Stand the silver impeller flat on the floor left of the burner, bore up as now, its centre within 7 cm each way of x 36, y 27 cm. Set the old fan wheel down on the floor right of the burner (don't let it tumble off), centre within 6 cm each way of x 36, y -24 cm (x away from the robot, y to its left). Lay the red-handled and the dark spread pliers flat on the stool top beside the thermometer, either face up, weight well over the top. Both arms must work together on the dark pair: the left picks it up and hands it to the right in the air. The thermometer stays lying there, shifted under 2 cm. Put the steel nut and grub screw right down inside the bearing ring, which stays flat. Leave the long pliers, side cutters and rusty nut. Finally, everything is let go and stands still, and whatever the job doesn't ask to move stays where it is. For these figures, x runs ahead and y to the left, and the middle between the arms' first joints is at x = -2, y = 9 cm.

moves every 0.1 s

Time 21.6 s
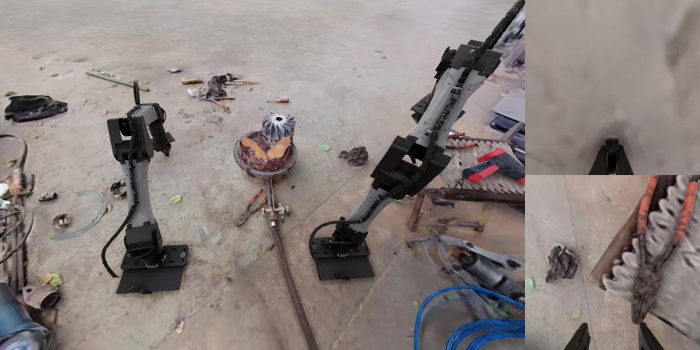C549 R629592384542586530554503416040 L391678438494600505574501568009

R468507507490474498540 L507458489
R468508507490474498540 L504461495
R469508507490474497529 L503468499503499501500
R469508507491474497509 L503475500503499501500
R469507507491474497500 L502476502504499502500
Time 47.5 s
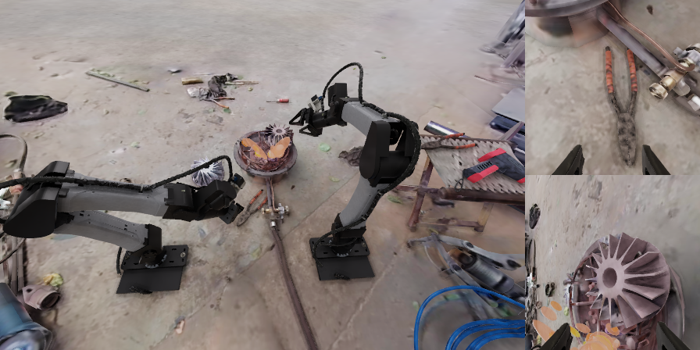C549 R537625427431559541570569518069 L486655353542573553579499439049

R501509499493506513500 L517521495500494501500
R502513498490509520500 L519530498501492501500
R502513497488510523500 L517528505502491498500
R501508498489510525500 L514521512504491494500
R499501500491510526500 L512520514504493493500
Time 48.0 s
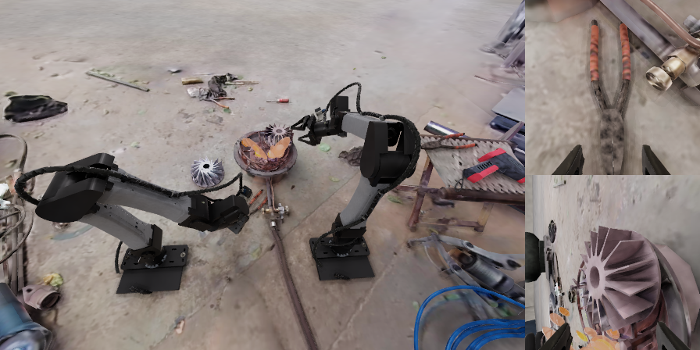C549 R538633427424550542555584500069 L491669351537576553581501442049

R499498500491509526500 L510520513504495494500
R499497500491508527500 L509519513503496495500
R498499501493506523500 L509513513503497495500
R498505501494505519500 L508509512503497496500
R495512503497503512500 L506504510503498496500
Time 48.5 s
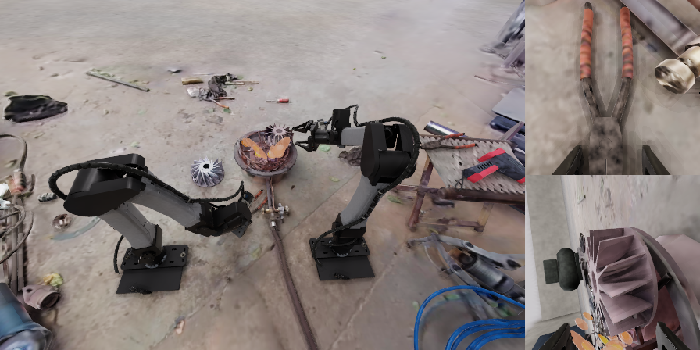C549 R538636427417534545531594486069 L493677352538575554582499443049

R494519504498502508500 L505501508503498497500
R493518504499501505500 L501501507502498499500
R494514503500500503500 L500501507
R490507502 L499501507502498501462
R487504502 L499502507502498501462
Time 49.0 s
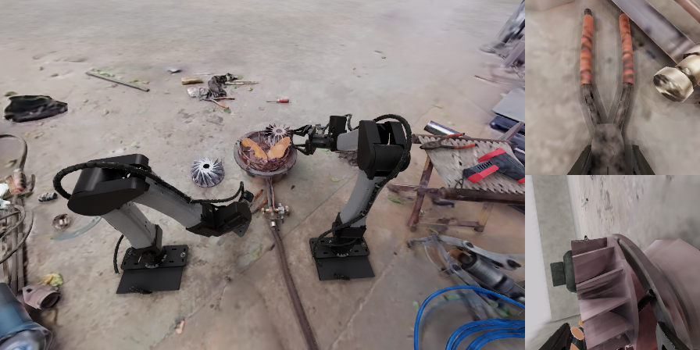C549 R537642429416531545527595485069 L494677353539573555583498444029

R484503503 L500501505501499500479
R485504505 L500501503501499500487
R486503508 L500501503501499501487
R487503509499503500500 L499501503501499501486
R491503507498503500500 L493500497
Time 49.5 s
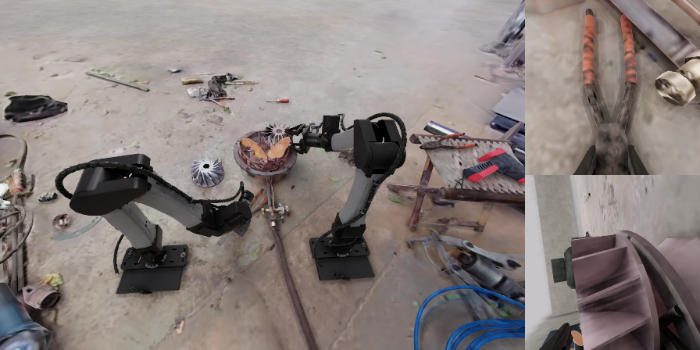C549 R531642431415529544526596486068 L494677354539573556583498444026

R496504505498503500500 L487499492
R499504504498503500500 L480498487
R500504503499503500500 L475497484
R500504503499503500462 L475494483
R500504502499503500462 L476492484
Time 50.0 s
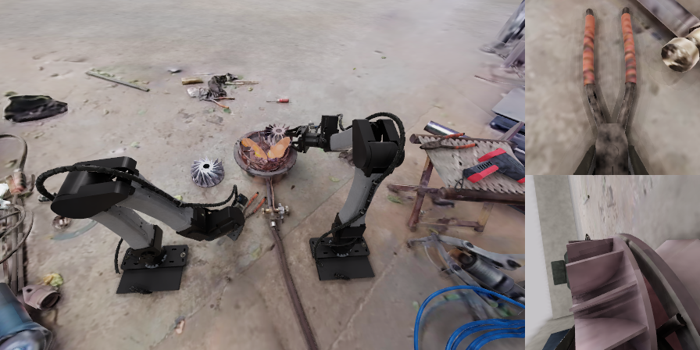C549 R530642432416530545526595485050 L488677349539574555582499443026

R499502501499502500480 L481477489
R499502500500501500482 L487463493
R499502500500501499482 L493460498502497498490
R499502500500501499482 L500451502503497496490
L503446503503497496490
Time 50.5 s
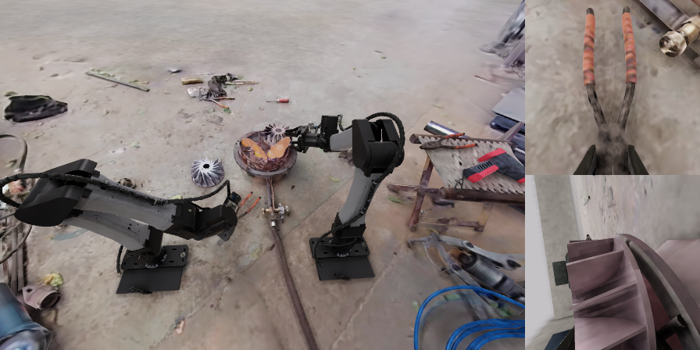C549 R530642432416529545525596485049 L482668345537576554582501443025

L504445503503497496490
R500495499501500501490 L504442503503497496490
R500488499501500503490 L502442503503498497490
R500483499502500505490 L500445502503498497490
R500473499504500507490 L499457502503498497490
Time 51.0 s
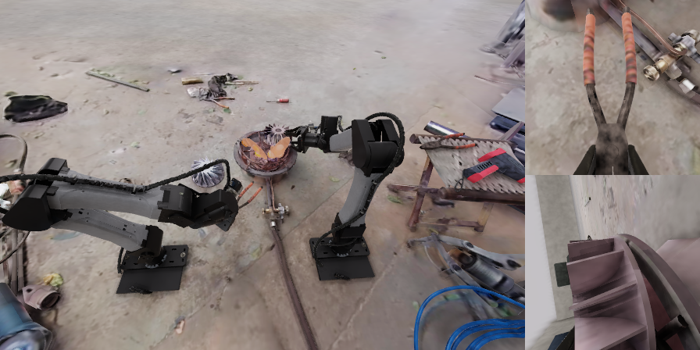C549 R530642432416529546523596483049 L484651346537576554582500443025

R500463499506500508490 L499471502504498496490
R501463500507499507490 L499481502503498496490
R501457500509499505490 L501482502504498495490
R501452500510498504490 L504481503504498494490
R501449500511497503490 L505480503504498493490
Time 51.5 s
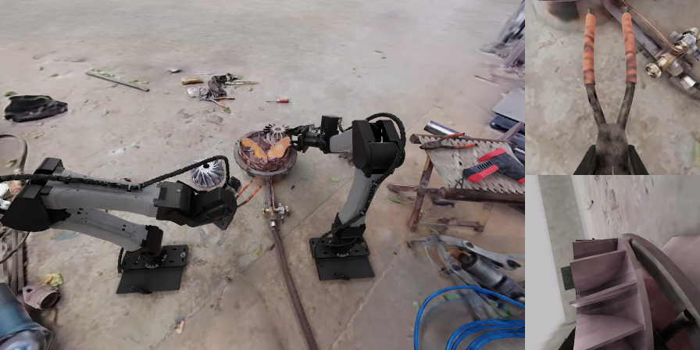C549 R530640432416527547519596479046 L482650345535577554582502443025

R501448500511497503484 L505480504504498493490
R501449500511496503485 L505483504503498494490
R501448500511496503486 L504489503502498496490
R501446500512496503486 L503496501
R500445500513496503490
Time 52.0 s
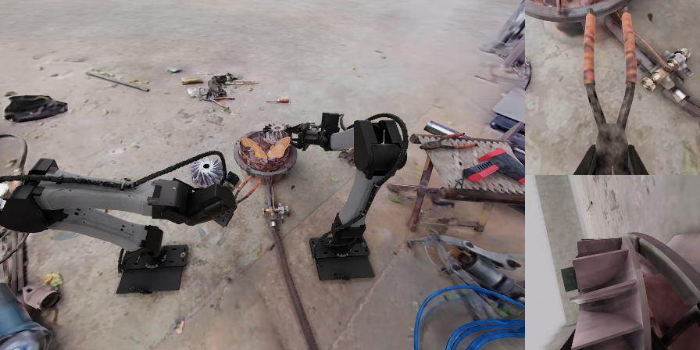C549 R530638432417529547519595476044 L483645346538573557584499445025

R500444499513496503490
R500445500514496503490
R500446500514495504490
R500448499515495504490
R500448499515495504490
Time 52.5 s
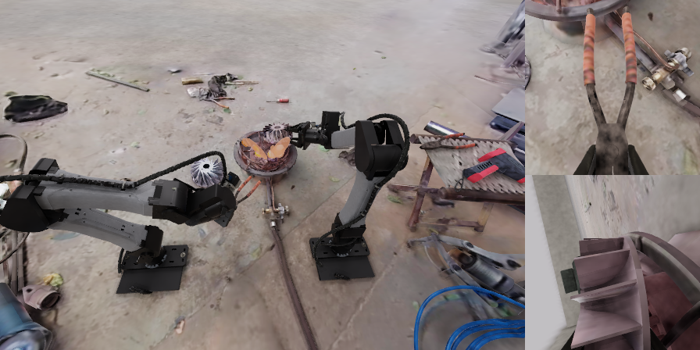C549 R530637432417530547519595474043 L483645346537573557584500445025

R500448499516495504490
R500448499516495504490
R499451499515495504490
R498456499514495504490
R497463499513494503490
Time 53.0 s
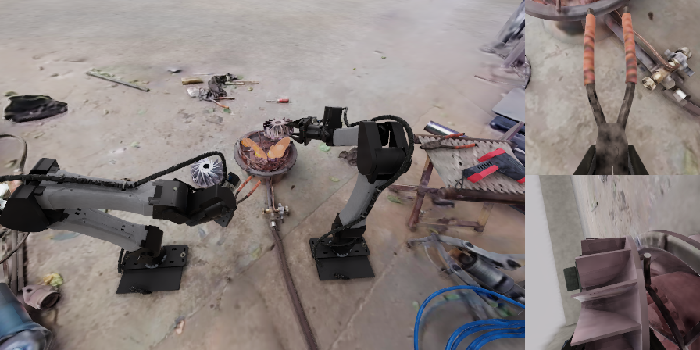C549 R530629432416526548518596480042 L483645346537573557584500445025

R497475498510495503490
R497488499506496502490
R498498500503498501490
R500503501
R501504502
